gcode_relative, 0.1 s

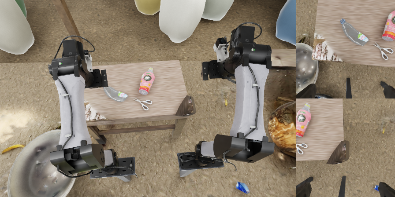R 275 -257 866, 48 0 -88, -2 -100 -2, 92. L 294 244 841, 45 3 -89, 8 -100 0, 92. Camera -135 32 1394, 52 -2 -86, -8 -100 -2

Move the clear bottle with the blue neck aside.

T2 G91 G1 X10.0 Y-2.5 Z-9.9 A-0.3 B0.5 C2.5 S92.0
